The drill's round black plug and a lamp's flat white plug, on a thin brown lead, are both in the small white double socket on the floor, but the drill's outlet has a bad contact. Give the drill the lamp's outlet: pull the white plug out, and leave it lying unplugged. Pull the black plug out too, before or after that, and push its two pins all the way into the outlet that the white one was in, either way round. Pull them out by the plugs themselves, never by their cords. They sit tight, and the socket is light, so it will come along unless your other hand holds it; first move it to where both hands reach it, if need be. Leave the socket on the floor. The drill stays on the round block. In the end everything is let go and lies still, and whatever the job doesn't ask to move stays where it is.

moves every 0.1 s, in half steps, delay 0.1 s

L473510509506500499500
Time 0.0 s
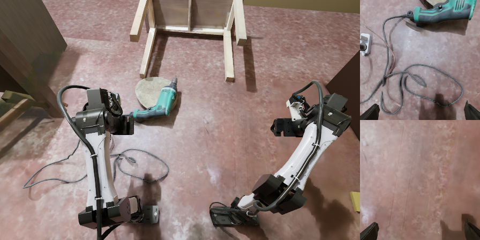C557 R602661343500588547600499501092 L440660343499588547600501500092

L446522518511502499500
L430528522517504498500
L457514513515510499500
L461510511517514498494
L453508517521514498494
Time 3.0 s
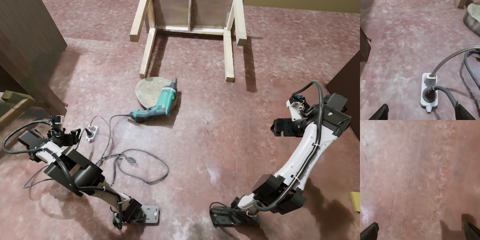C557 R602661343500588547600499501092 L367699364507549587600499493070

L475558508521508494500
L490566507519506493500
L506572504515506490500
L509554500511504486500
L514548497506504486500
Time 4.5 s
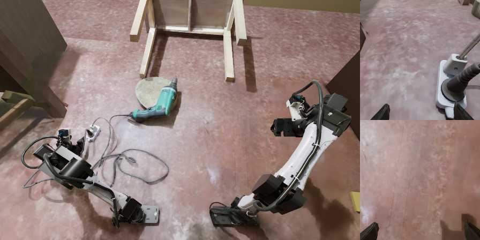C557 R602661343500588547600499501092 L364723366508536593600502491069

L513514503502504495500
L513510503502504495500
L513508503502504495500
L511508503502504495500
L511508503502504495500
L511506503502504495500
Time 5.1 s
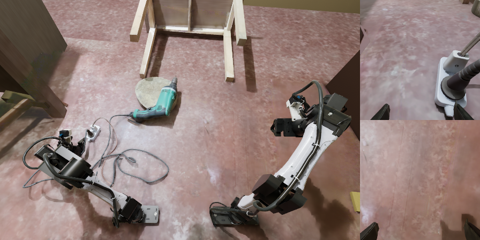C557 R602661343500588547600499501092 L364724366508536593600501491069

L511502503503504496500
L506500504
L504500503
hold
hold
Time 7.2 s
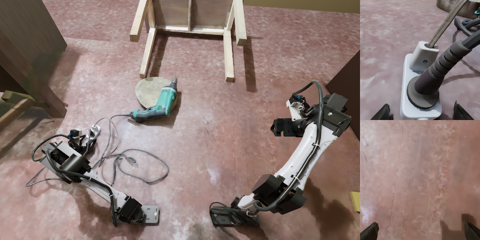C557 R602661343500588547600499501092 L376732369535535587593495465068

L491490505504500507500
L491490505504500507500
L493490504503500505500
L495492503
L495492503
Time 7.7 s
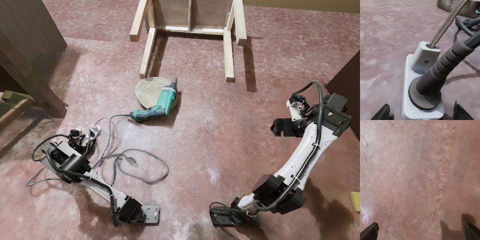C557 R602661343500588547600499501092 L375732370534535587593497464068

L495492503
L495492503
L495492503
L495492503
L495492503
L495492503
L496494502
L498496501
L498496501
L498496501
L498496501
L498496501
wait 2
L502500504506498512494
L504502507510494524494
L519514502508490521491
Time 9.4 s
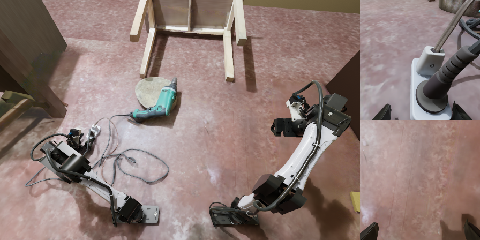C557 R602661343500588547600499501092 L373730372530532590593512465063

L527522500502488513494
L522520495495490498493
L514516493491492491500
L509514491493494490500
L508512489494494492500
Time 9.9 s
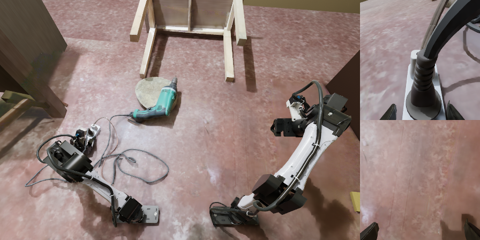C557 R602661343500588547600499501092 L375732373525531592592521468054

L511512490494496492500
L511512490494496492500
L507510492495496494460
L505508493495498496460
L504506495496498497460
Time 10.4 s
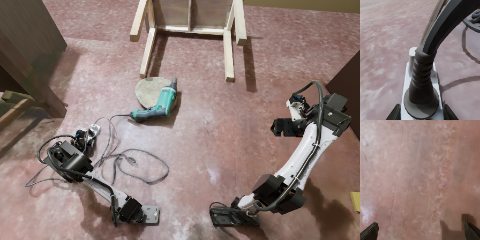C557 R602661343500588547600499501092 L376732372524532591593518469044

L503506496499498498460
L503506496499500498460
L504484498495502489490
L504462498490506480490
L508432498491510478490
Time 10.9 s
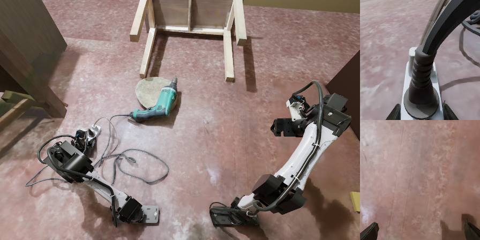C557 R602661343500588547600499501092 L379732370528536589595505469044

L508406503499512485490
L497410508510510502490
L484420517521508514490
L480434519521508514490
L484446517519506511490
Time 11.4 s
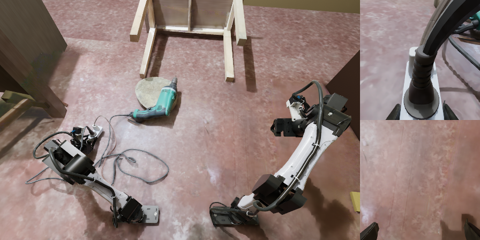C557 R602661343500588547600499501092 L381727369534540585594491467044

L484446517519506511490
L486448516519506511490
L489452514518506509490
L494462510514506506490
L496476506508504503490
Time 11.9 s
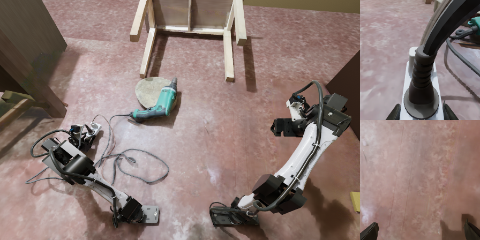C557 R602661343500588547600499501092 L380723370534537587594496465044

L499490503
hold
hold
L501504497
L501504497
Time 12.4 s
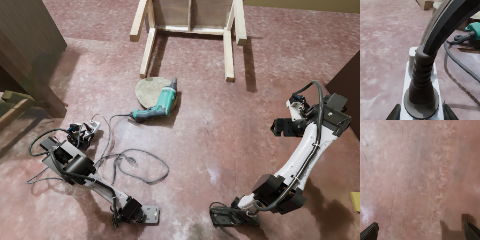C557 R602661343500588547600499501092 L380720371535534587593499464044

hold
hold
R491510513497506508500 L530502494498506501490
R482520527496510518500 L560500485498512501490
R477528539494516523500 L581502479499516503490
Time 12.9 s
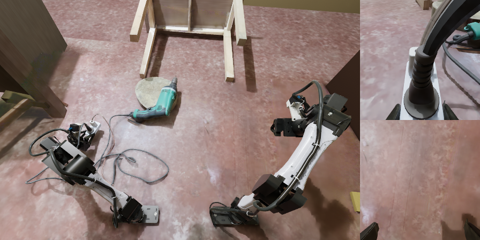C557 R601661343500589546600501500092 L381720370536535587593498463044

R473532543493518526494 L598508477500520500490
R468530543494520528494 L604514476499522498490
R466530544494522528500 L604516474499522498490
R464534543492522529500 L601512473500522500490
R461536542490522530500 L603512472500522500490
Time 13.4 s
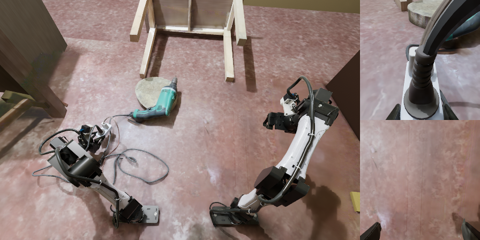C557 R596668351490591541598516488087 L399718366546536581587499451044

R460536541490522530500 L600512472501522497490
R457534540489524528493 L603514472500522496490
R455534539489524528493 L604514471498520496490
R455534539487524527500 L604514471498520496490
R454536537487524527500 L603514472498520496490
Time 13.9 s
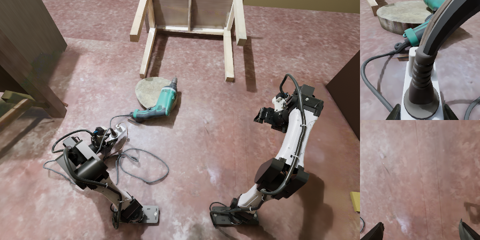C557 R589674357482592536593528475080 L416717363556536575580501440044

R453538535484524526500 L599516474497520495490
R450536534486524525500 L600518476497520495490
R449538533483524524494 L601518478497520495490
R448538531483524524494 L601520478495520494490
R449538528480524523500 L600522476491518491490
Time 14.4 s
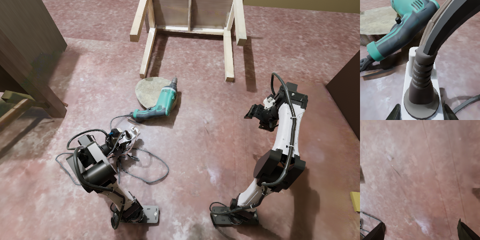C557 R580682364473592528583537459075 L436717360566535566569505428044

R447538527480524522500 L600522476488516490490
R446540525480524522500 L599524474487516491490
R446538525480524519500 L596524473484514490490
R444538522480524519493 L595528474482514491490
R442542518478524518493 L595532474480512492490
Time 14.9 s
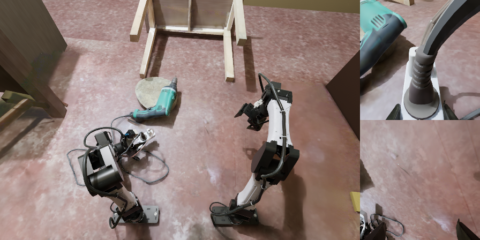C557 R570689368467592520573538443071 L456716359576533556557508418044

R443542516475524517500 L592534473478512493490
R443542516475524517500 L590538479477510494490
R442542514476524514500 L587540485478508496490
R442540514476524514500 L586542488476506497490
R439542509475524513494 L584550489473506496490
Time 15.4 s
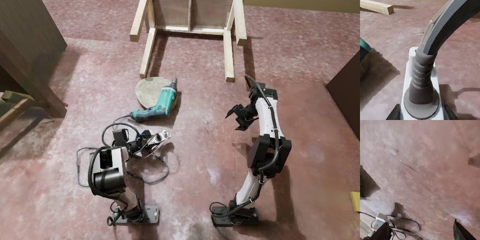C557 R559697371462592510562534429068 L475716358583531546545511411044

R441544508474526511494 L581556492471504497490
R442544505474524511500 L580564493468504498490
R441544503471526510500 L578566494469502500490
R440544501471524508500 L577562501474502502490
R441544499472524507500 L574558509478502505490
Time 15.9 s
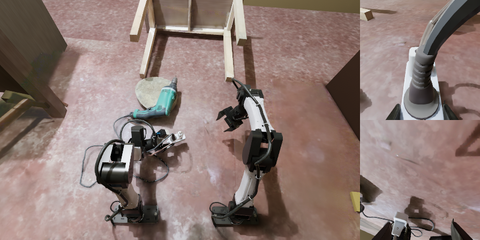C557 R550704371459591502551525418062 L492718358588531536535506407044

R438544498471524506494 L565566517480502506490
R441542494471524506494 L554570522485500505490
R445542494473524505500 L541576519487498505490
R460532496479518504500 L527566513488496506490
R466528495481516503500 L511554508488494506490
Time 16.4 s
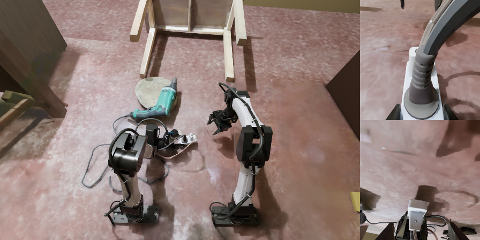C557 R538711371456590492539511409057 L506726360591532527527502404044

R468526494483514502500 L500544509489492505490
R468526494485512501500 L497542508491490505490
R470524495487510500500 L496544505489492505490
R475522495487510502500 L496544502489492505490
R477522494487508502500 L496544502489492505490
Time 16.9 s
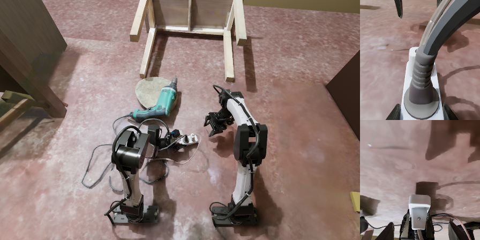C557 R534714370456589488534504406057 L507727361591532527527503404044

R478522493489508501500 L496544502489492505490
R477522494489506501500 L496542502490492507490
R479520495489506501500 L496542502490492507490
R485516497492504502500 L496540502490492507490
R488512499 L496540502490492507490
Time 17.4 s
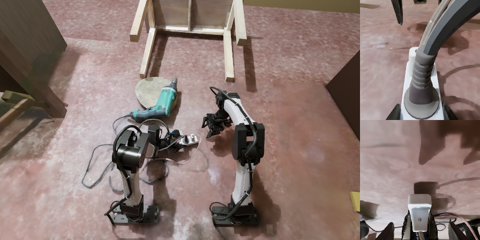C557 R532717369456589485530498405057 L506728361591532527528502404044

R491508500 L496540502490492507490
R491508500 L496538502489492505490
R491508500 L496532500491494505490
R493506499 L496518502496496502490
R494504501 L498508501
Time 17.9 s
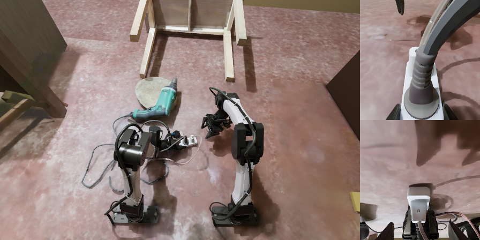C557 R531717369456588484529497404057 L506732361589535528530499405044

hold
hold
L498502496
L498502496
L498502496
L498502496
L498502496
L498502496
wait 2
R478514496500498500495
R454528490500496500495 L500502496
R459524485 L500502496
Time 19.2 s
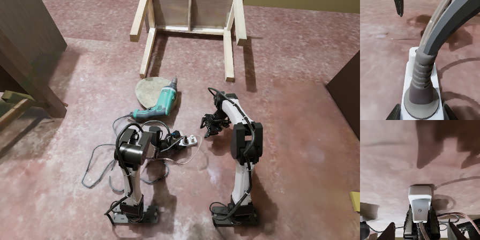C557 R529719369455588485530499405054 L506733361589535528531499405044

R461524482 L500502496
R465524489497500499500 L501502497
R465524489 L500502496
R474516489 L501502497
R483518488496502500495
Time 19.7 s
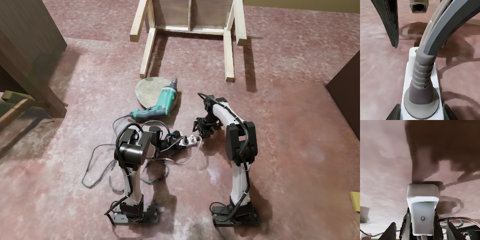C557 R519724367456588484533499406052 L506733361589535528531499405044

R487520491497502499495
R483520488
R482516487
R482516487
R483516488
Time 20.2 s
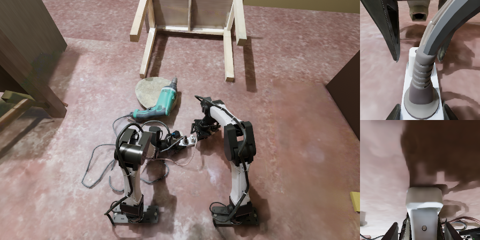C557 R517727367456588484532499405048 L506733361589535528531499405044

R483516488
R483516488
R487512491
R491510491
R495508494
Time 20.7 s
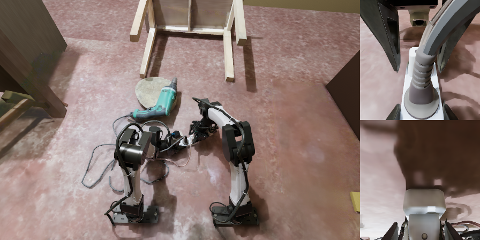C557 R515729366456588484532499405048 L506733361589535528531499405044

R495506494
R495506494
R495506494
R495506496
R496504497
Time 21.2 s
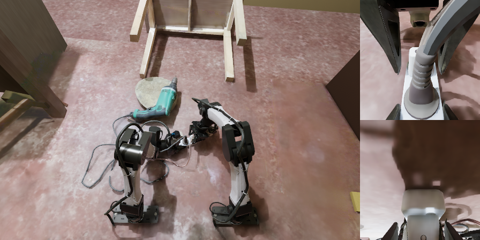C557 R515729365456588483532498405048 L506733361589535528531499405044

R498502496
hold
hold
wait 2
R500500500500500500460
R500500500500500500460
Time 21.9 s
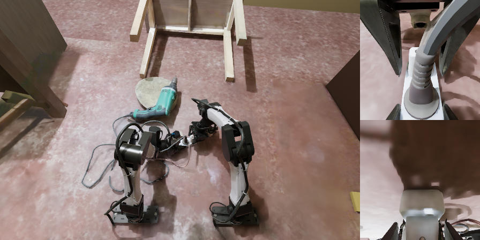C557 R514729365456588483532498405040 L506733361589535528531499405044

R501500502500500500468
R501500502500500500468
R501500502500500500468
R490480507504500507490 L487536493489490510490
R481458512507500514490 L475570486479482520490
R471430517512500523490 L463600476470476529490
R458404524516498532490 L451626466464470534490
R448374526523498540490 L442648460456466542490
R438346529527498549490 L429672449449460550490
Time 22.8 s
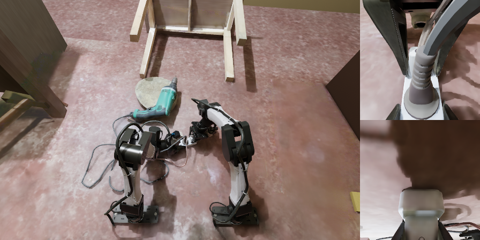C557 R514729365456588483532497405032 L506733361589535528531499405044

R432328530530496554490 L422680443448458556490
R426310531533496560490 L415692434443456560490
R426306531533496560490 L411698431442454563490
R424304532534496561490 L407704428439452565490
R424304532535496561490 L407702428439452565490
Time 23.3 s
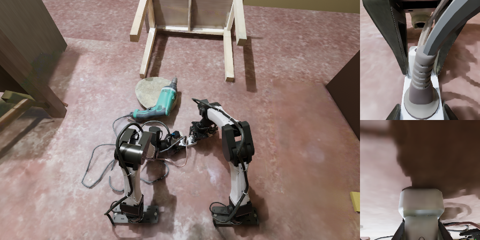C557 R514729365455588483532497405032 L506733361589535529531500405044

R426304531535496561490 L407702428439454565490
R458334524524496544490 L434648455457464547490
R491362518516496528490 L462594479472476530490
R522392518511498512490 L483540493489488514490
R558462509503498489490 L503490505502500499490
R561496505500500482490
R548496514506500486490
